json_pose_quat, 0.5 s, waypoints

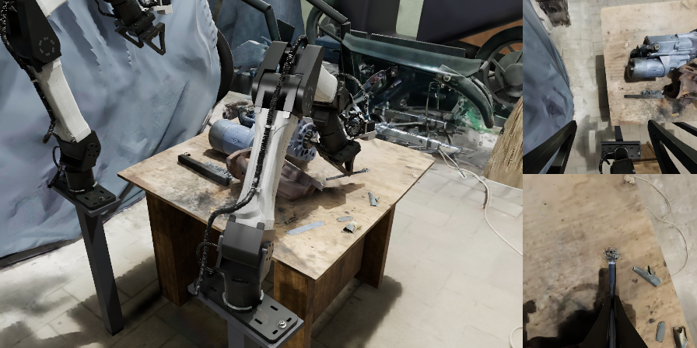R 473 -186 55, 39 -21 -90, -29 -95 10, 6. L 275 323 318, 47 1 -89, -2 -100 -2, 94. Camera -405 -691 602, 64 59 -49, 67 -74 0
{"right": {"position": [0.473, -0.186, 0.055], "rotation": [0.079, 0.965, -0.134, 0.211], "gripper": 0.006}, "left": {"position": [0.275, 0.323, 0.318], "rotation": [0.006, -0.971, 0.011, -0.240], "gripper": 0.094}}

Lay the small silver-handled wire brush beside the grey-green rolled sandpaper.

{"right": {"position": [0.512, -0.179, 0.038], "rotation": [0.037, 0.961, -0.129, 0.244], "gripper": 0.001}}
